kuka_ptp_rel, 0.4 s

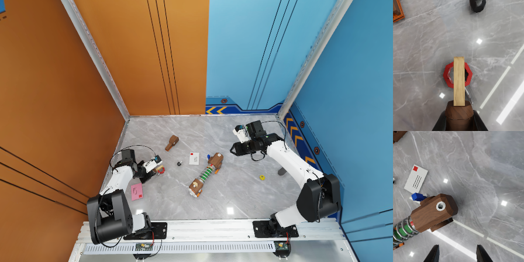R joints 17 88 72 -45 -19 3, 343 -145 156, 34 43 -83, 36 -88 -31, 40. L joints 15 78 41 -37 26 68, 274 304 56, 37 -35 -86, -82 -57 -12, 26. Camera -113 53 892, 63 0 -78, -1 -100 -2

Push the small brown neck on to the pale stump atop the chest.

R: PTP_REL {A1 4.57, A2 17.14, A3 12.67, A4 8.21, A5 -13.44, A6 6.12}
R: GRIP(36.0)
L: PTP_REL {A1 -7.04, A2 7.16, A3 -2.95, A4 27.49, A5 0.50, A6 -20.19}
L: GRIP(0.0)
